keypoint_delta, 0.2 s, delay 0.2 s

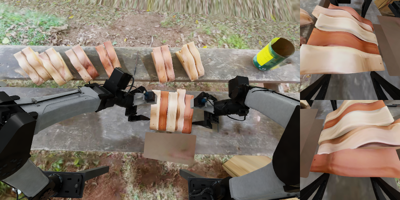R 179 612 173, -70 71 6, 9 1 100, 93. L -15 604 188, 73 67 -8, -8 -2 -100, 91. Camera 630, -1 94 35, 100 1 0

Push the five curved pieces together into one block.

R491500503491492497493491506 L516505503500501499502496508
